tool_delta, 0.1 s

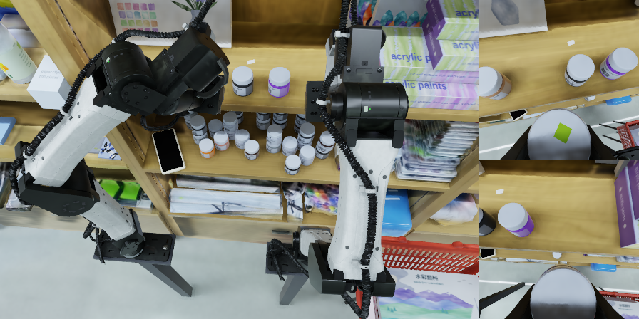R 143 502 413, 1 75 67, 100 1 -2, 47. L -81 500 446, 24 70 67, 96 -6 -28, 47. Camera 946, -4 87 50, 100 4 0

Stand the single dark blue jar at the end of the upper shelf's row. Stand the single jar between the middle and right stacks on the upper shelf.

R525503534497495502456 L521481531509497502455
